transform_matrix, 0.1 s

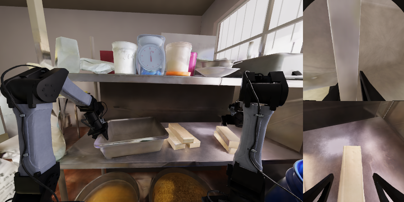R 380 -578 142, 70 -24 -68, -31 -95 2, 92. L 335 251 72, 20 -28 -94, 15 -94 31, 30. Camera -249 -4 424, 98 -5 -19, -5 -100 2
right matrix: 0.648 -0.308 0.697 0.380 -0.193 -0.951 -0.241 -0.578 0.737 0.021 -0.675 0.142; gripper: 0.092
left matrix: 0.968 0.153 0.197 0.335 0.205 -0.938 -0.280 0.251 0.142 0.311 -0.940 0.072; gripper: 0.030

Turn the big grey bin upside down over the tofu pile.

right matrix: 0.690 -0.300 0.659 0.371 -0.227 -0.954 -0.197 -0.568 0.688 -0.014 -0.726 0.127
left matrix: 0.969 0.152 0.197 0.335 0.204 -0.938 -0.281 0.251 0.142 0.312 -0.939 0.072
